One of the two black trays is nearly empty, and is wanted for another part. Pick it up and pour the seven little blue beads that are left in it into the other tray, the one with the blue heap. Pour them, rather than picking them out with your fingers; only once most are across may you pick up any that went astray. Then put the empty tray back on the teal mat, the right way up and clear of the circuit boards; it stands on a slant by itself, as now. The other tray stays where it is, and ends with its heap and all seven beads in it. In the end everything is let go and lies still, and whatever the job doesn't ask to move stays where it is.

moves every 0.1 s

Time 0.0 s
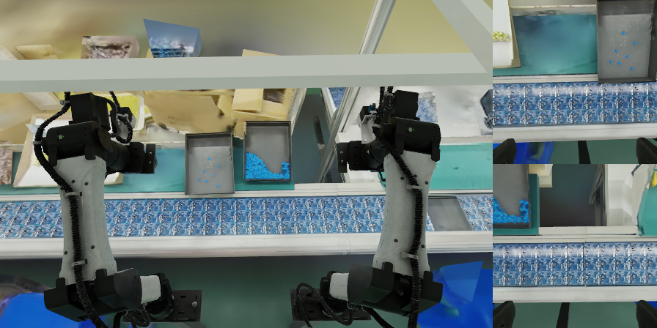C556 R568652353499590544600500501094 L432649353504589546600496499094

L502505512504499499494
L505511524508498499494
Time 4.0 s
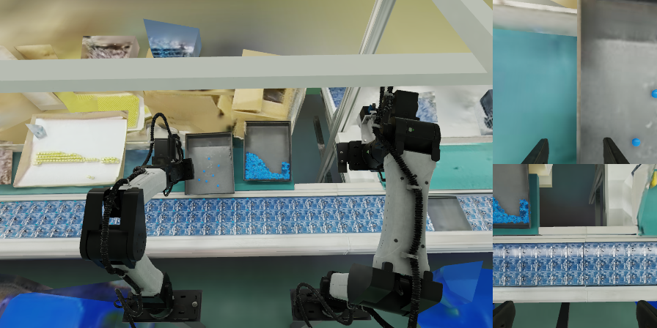C556 R568652353499590544600500501094 L448708389512577562598483503043

L501496517504500500460
L501494512503500500460
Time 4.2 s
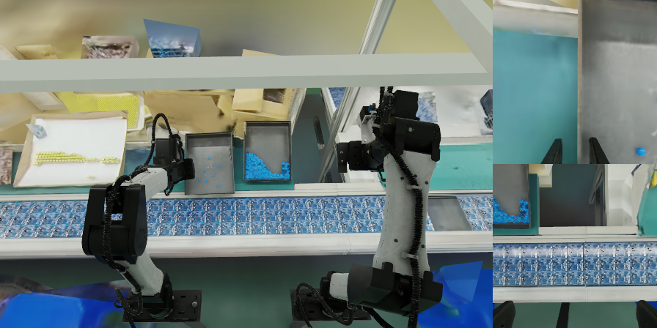C556 R568652353499590544600500501094 L448710390512577562598483502012

L501490510504500500479
L500490509504500501500
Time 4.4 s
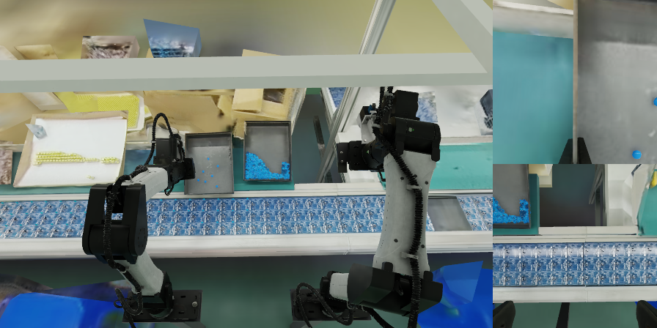C556 R568652353499590544600500501094 L449709390512577562598483502002

L499490509504500501500
L499490509504500501500
L499490509504500501499
L499490509504500501499
L500476508505501500499
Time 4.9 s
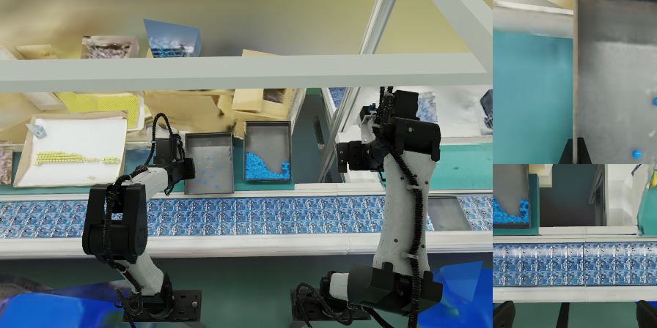C556 R568652353499590544600500501094 L449709391512577562598483502002

L501461507507502500499
L501450507509504500499
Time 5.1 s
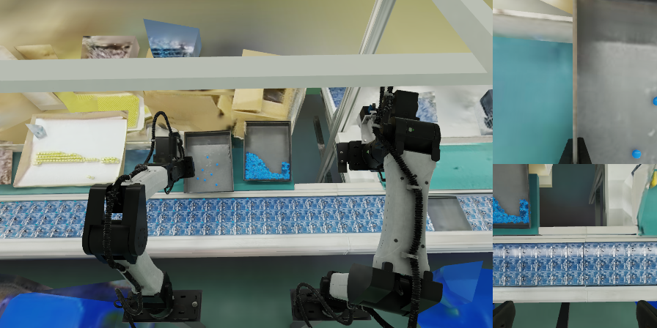C556 R568652353499590544600500501094 L448707391511577563599484503002

L501442505510505501499
L505434506513507501499
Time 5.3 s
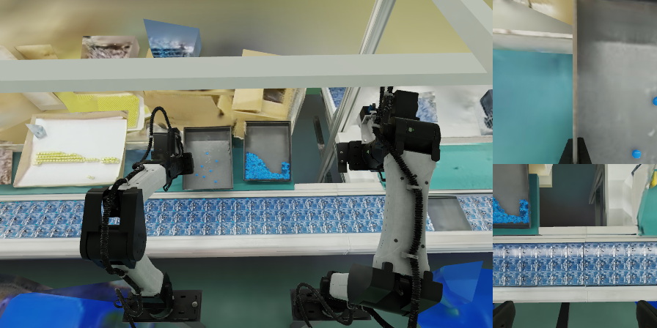C556 R568652353499590544600500501094 L448701392511575565599485501002

L510432508514508501499
L512439509513508501499
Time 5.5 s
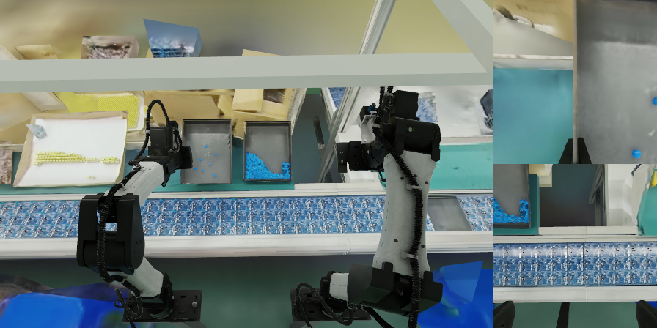C556 R568652353499590544600500501094 L448694394511571569599486498002

L513447509511508501499
L512461505508507500499
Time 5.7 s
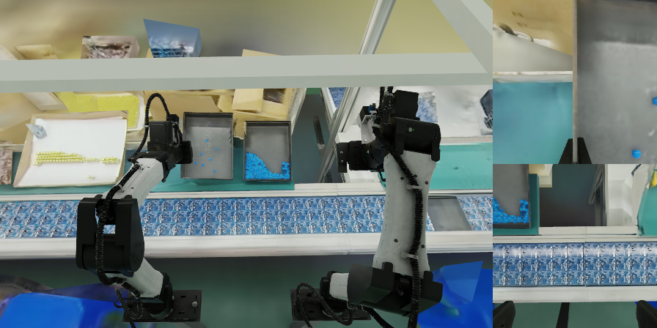C556 R568652353499590544600500501094 L450689396512569572599488495002

L509470501506506499499
L504490495501503498499
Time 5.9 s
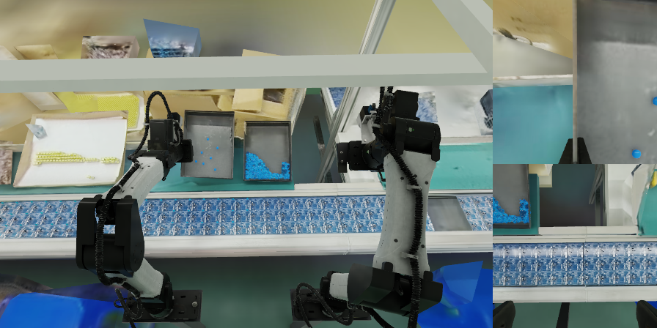C556 R568652353499590544600500501094 L450688396512569571599489494002

L502504492498501498499
L502503493
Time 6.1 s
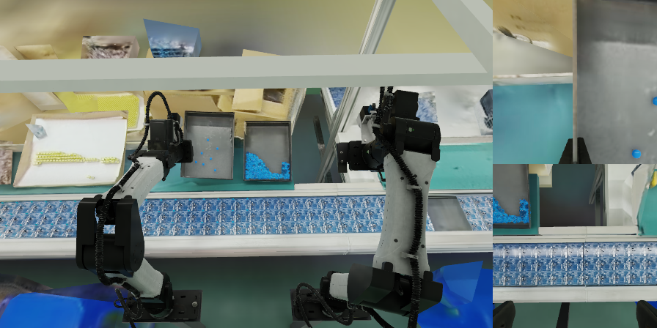C556 R568652353499590544600500501094 L450689396512569571599489494002

L503502493
L503499495
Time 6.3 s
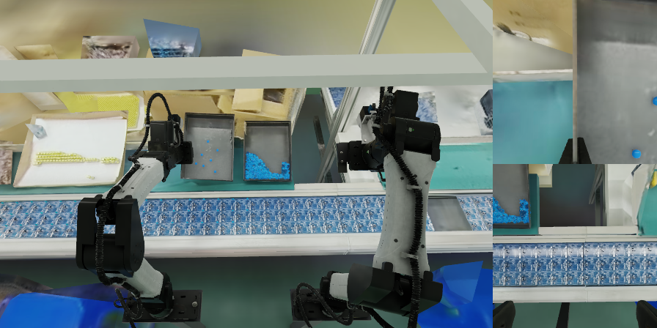C556 R568652353499590544600500501094 L450690395512570570599489494002

L503497496
L503497496
L503497496
L503497496
L503497496
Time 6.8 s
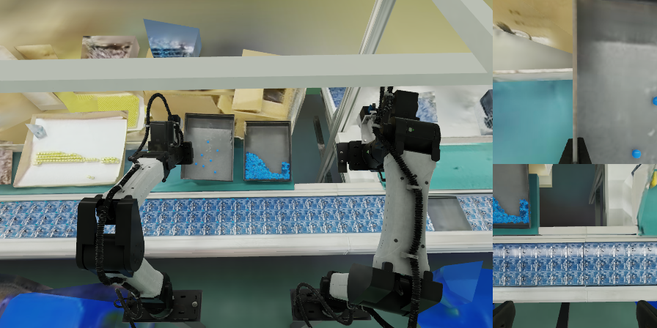C556 R568652353499590544600500501094 L450690395512570570599489494002

L503496497
L503494498
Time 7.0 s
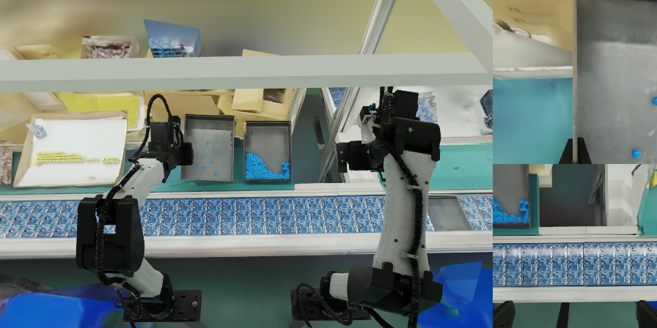C556 R568652353499590544600500501094 L450691395512571570599489494002

L503493498
L503493498
L503493499
L511484503503506500499
L520475507505512501499
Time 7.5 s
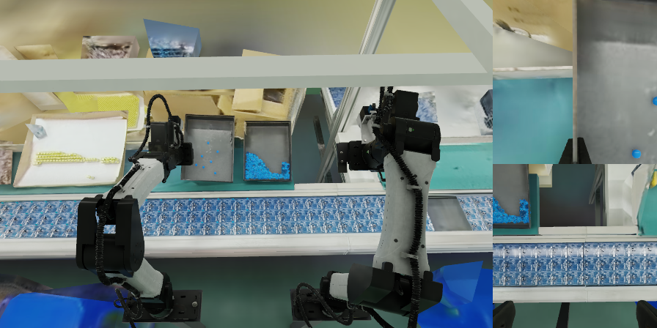C556 R568652353499590544600500501094 L450691394513571569599489493002

L532457522513517504499
L540440538522520506499
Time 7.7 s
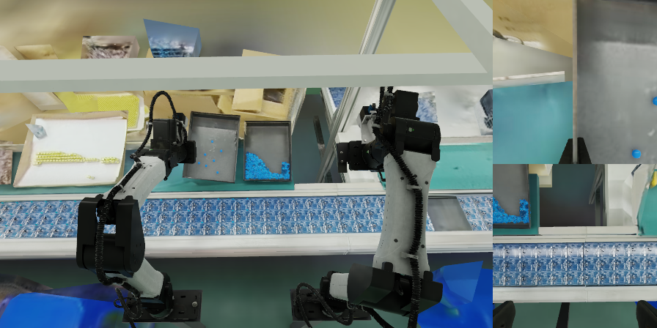C556 R568652353499590544600500501094 L455686396517568571599491486002

L547435547527522507499
L551440550528523509499
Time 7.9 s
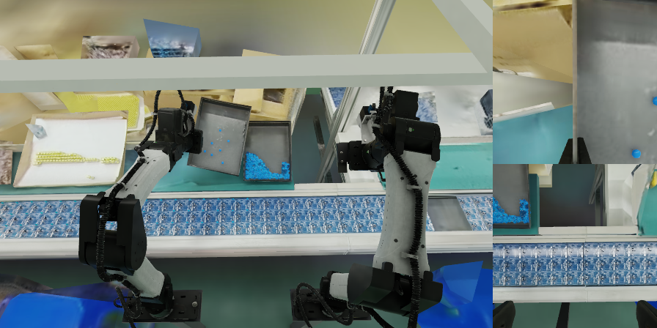C556 R568652353499590544600500501094 L460679401521563575597495477002

L553447547529523510499
L555448544530523511499
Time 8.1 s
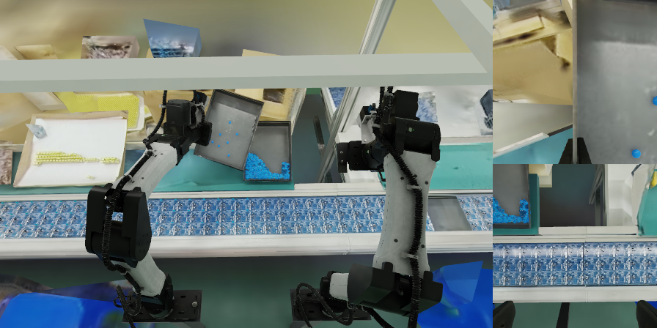C556 R568652353499590544600500501094 L470673409528554579593505464002

L555448539532522510499
L555447537534521510499
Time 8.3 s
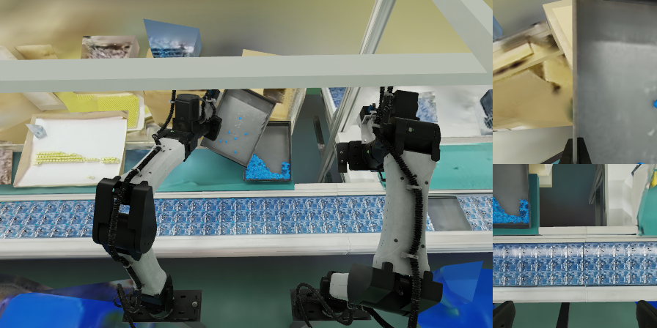C556 R568652353499590544600500501094 L476670412532549581589512457002

L554447531535521509499
L553448526536520509499
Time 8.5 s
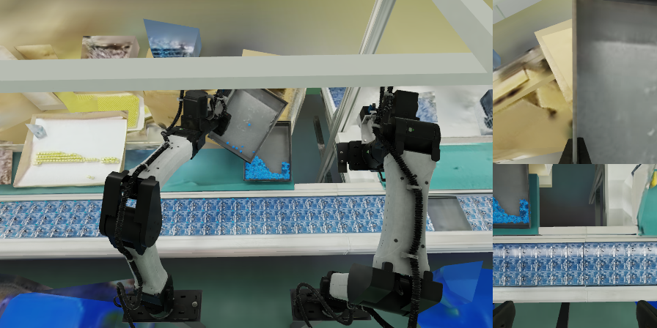C556 R568652353499590544600500501094 L486666417540539583582525449002

L550449519536519509499
L548450514536518508499
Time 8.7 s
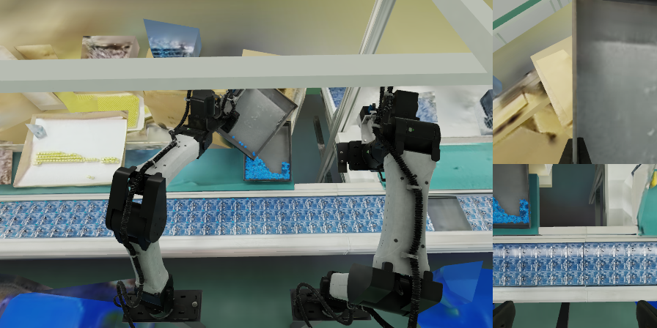C556 R568652353499590544600500501094 L493663419546532583575536445002

L544457507535516507499
L540464502533515507499
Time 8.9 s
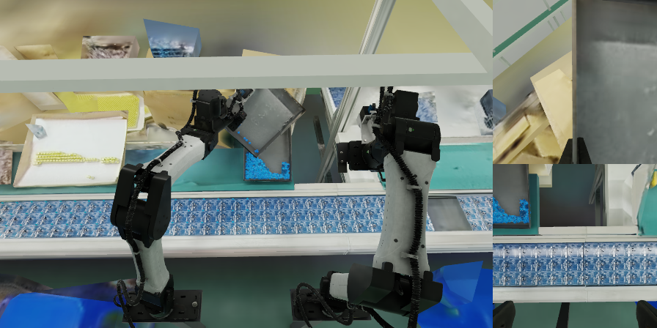C556 R568652353499590544600500501094 L500660420552524582569546444002

L535469496532514506499
L532473492531513506499
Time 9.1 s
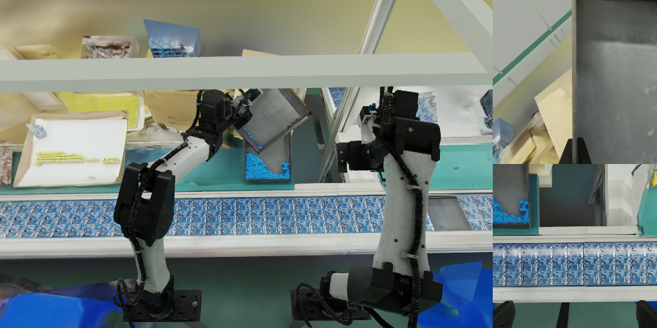C556 R568652353499590544600500501094 L505657419557516581563555445002

L528478488530512505499
L527479487530511505499
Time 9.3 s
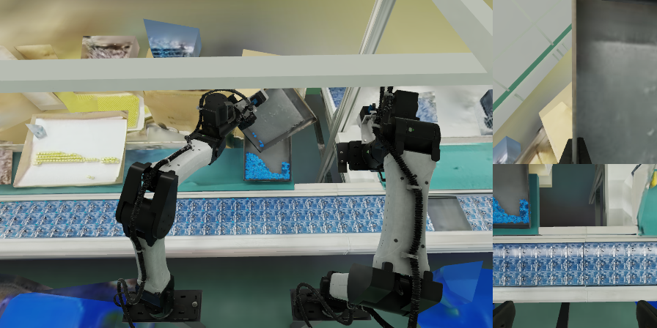C556 R568652353499590544600500501094 L509655417561509579558563448002

L525480485531510505499
L523479484532510504499
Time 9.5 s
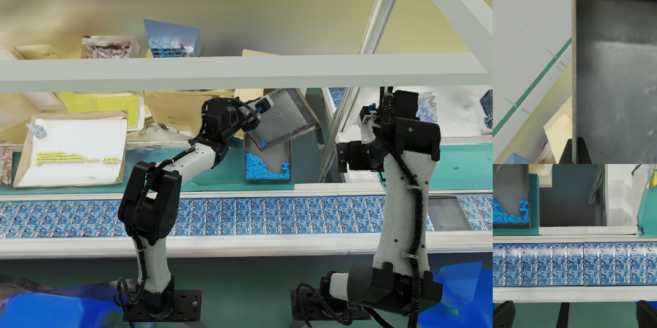C556 R568652353499590544600500501094 L513655414565502576553570452002

L521482482532509504499
L519484481532508504499
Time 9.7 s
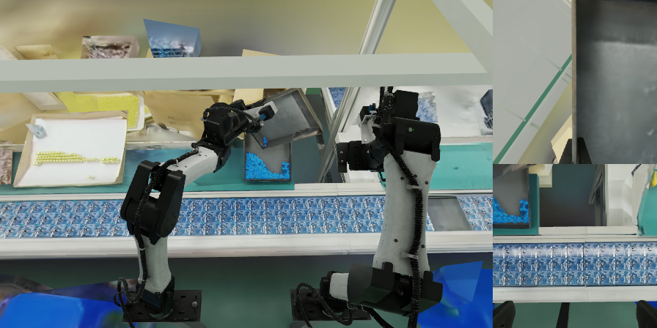C556 R568652353499590544600500501094 L516654412569496572549577458002

L517487479532507505499
L516489477532507505499
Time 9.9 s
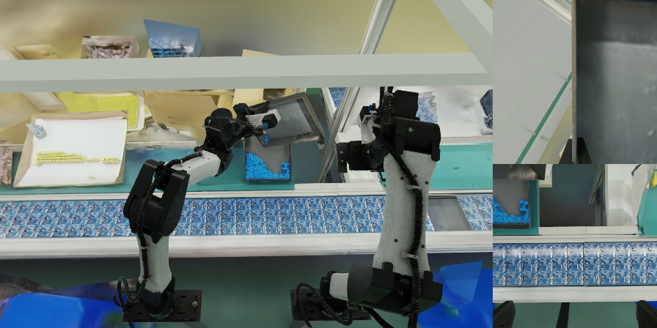C556 R568652353499590544600500501094 L518654409572490569544583466002

L514490475532506505499
L513491473532506504499
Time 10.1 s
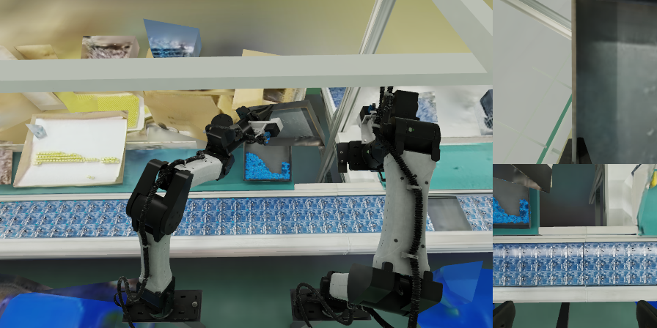C556 R568652353499590544600500501094 L521655406575485564540588474002

L512493471532505504499
L511494469532504504499
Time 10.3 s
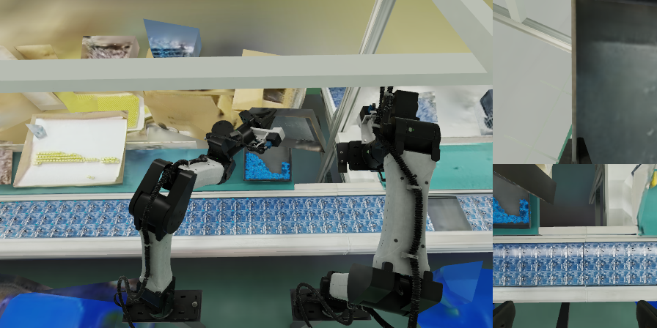C556 R568652353499590544600500501094 L523655401578480559536592483002

L509495468532504505499
L508496468532503505499
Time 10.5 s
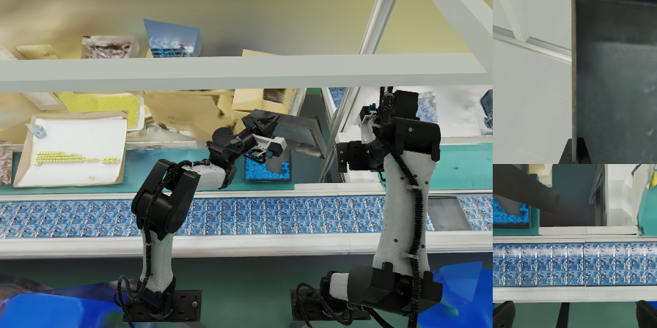C556 R568652353499590544600500501094 L525656397581476553533594493002

L507498470531503504499
L507501471530502504499
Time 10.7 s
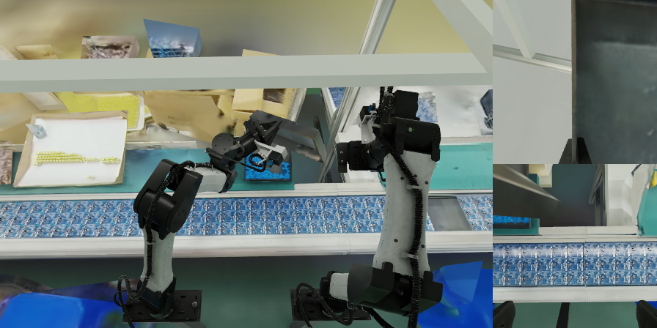C556 R568652353499590544600500501094 L526657393583472548530595504002

L506505474525501503499
L505507478521501503499
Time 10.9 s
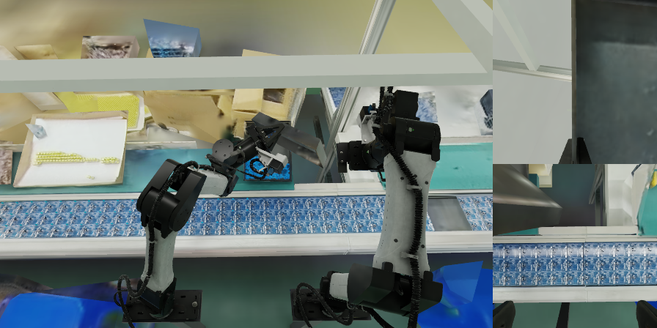C556 R568652353499590544600500501094 L528658389585470543527595512002

L502503486516500501499
L500499493512499500499
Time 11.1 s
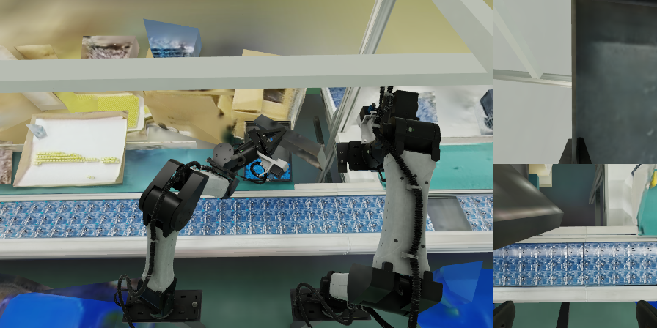C556 R568652353499590544600500501094 L529659387586469540526595517002

L498498502506497499499
L497499509502496499499
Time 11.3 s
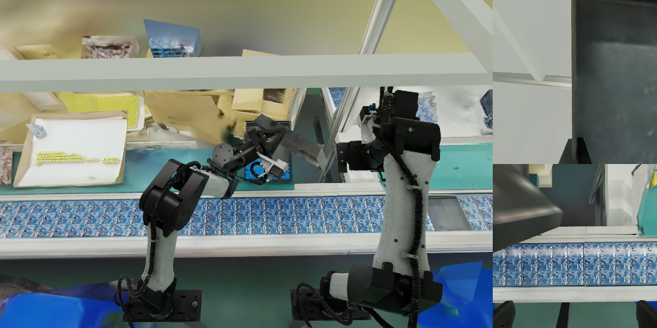C556 R568652353499590544600500501094 L529659386586468540526595519002

L497500509501496499499
L498500509501496499499
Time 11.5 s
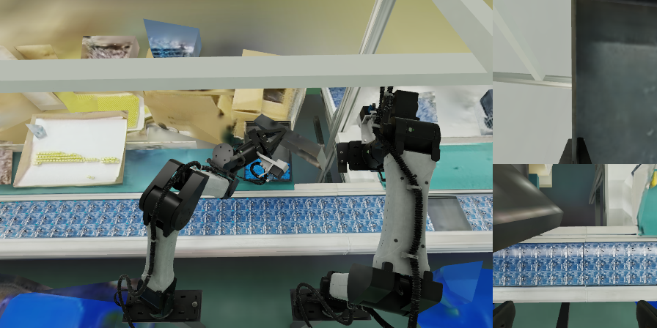C556 R568652353499590544600500501094 L529659386586468540526595519002

L498500509501496499499
L497500509501496499499
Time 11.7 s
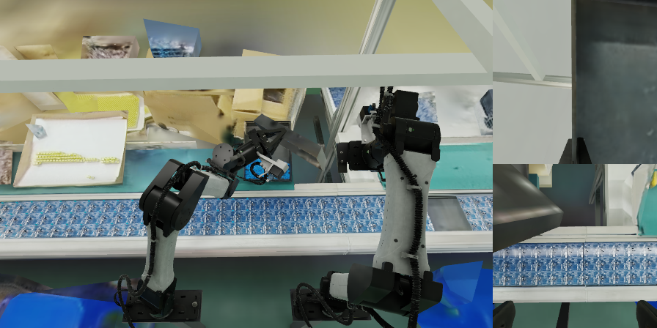C556 R568652353499590544600500501094 L529659386586468540526595519002

L498500509501496499499
L498500509501496499499
L498500509501496499499
L498500509501496499499
L498500509501496499499
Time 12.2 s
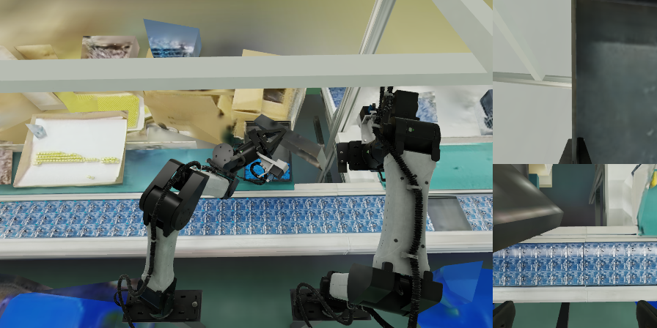C556 R568652353499590544600500501094 L529659387586469540526595518002

L498499509501496499499
L498497507501496499499
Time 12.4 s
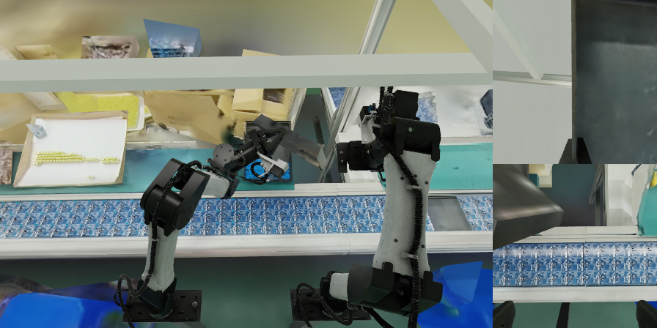C556 R568652353499590544600500501094 L529660387586469541526595519002

L498496505501497499499
L498496503
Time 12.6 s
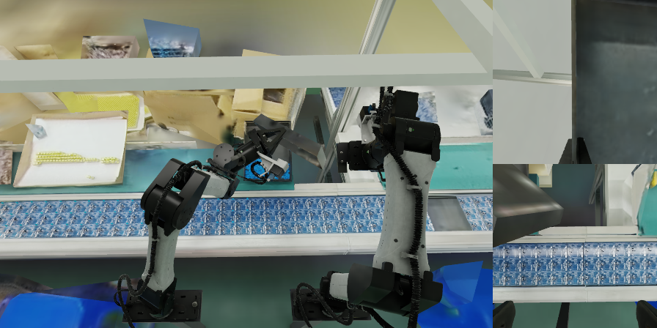C556 R568652353499590544600500501094 L528660388585468542526595519002

L498496503
L499496503
L499496503
L498496503
L499496502
L499496502
L499496502
L498496503
L498496502
L499496502
L500496501
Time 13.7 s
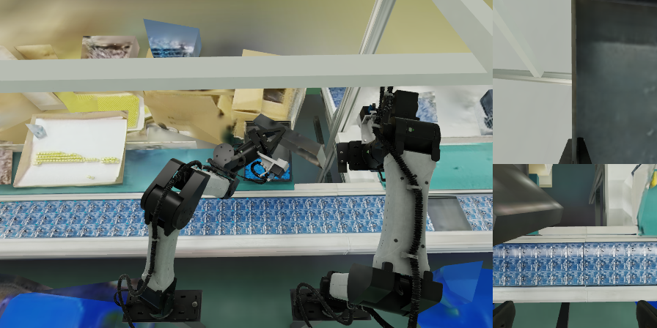C556 R568652353499590544600500501094 L528660388585468542526595519002

L500496501
L492489517493495496499
L484481532484491493499
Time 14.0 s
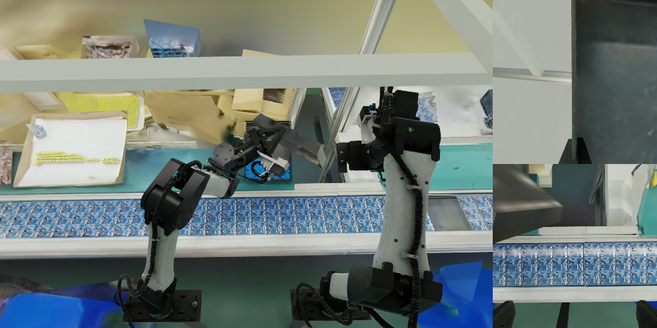C556 R568652353499590544600500501094 L528660389585468543526595519002

L480478539477490491499
L475476540474489490499
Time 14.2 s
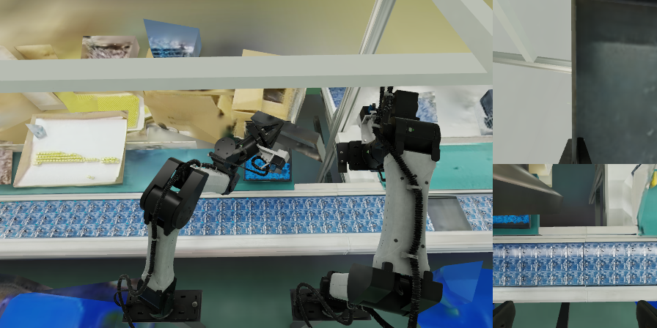C556 R568652353499590544600500501094 L526660396581472552528596508002

L469472538472488488499
L467465536472488486499
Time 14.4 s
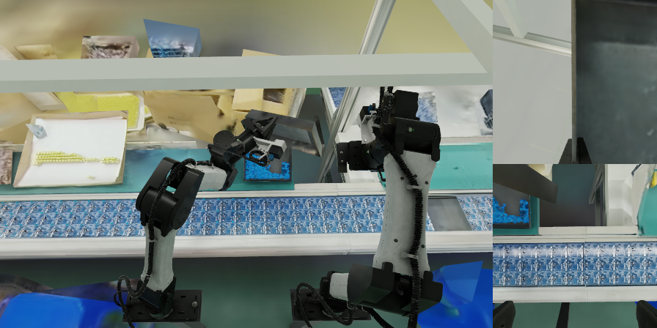C556 R568652353499590544600500501094 L522659402576477561531595496002

L466464534472488484499
L465467533471488484499
